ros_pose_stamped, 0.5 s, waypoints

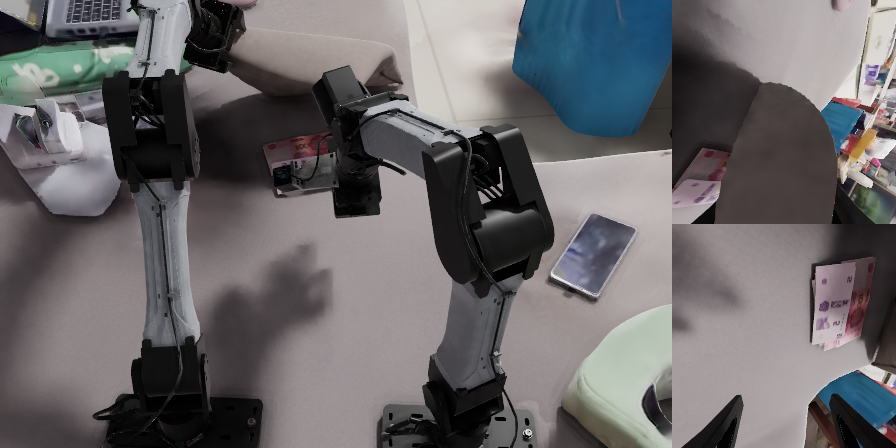R 346 -26 107, 41 7 -91, 90 14 42, 77. L 597 179 184, 60 -34 -73, 68 -27 68, 60. Camera -373 -36 871, 65 3 -76, 4 -100 0
right_pose: {position: {x: 0.3457, y: -0.0257, z: 0.1067}, orientation: {x: 0.635, y: 0.743, z: 0.163, w: 0.136}}
right_gripper: {position: 0.0769}
left_pose: {position: {x: 0.5967, y: 0.1795, z: 0.1836}, orientation: {x: 0.778, y: 0.507, z: 0.171, w: 0.328}}
left_gripper: {position: 0.0599}

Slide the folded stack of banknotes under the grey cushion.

right_pose: {position: {x: 0.2998, y: -0.0833, z: 0.1171}, orientation: {x: 0.694, y: 0.694, z: 0.134, w: 0.139}}
right_gripper: {position: 0.0764}
left_pose: {position: {x: 0.5949, y: 0.1793, z: 0.1808}, orientation: {x: 0.779, y: 0.514, z: 0.162, w: 0.321}}
left_gripper: {position: 0.0355}
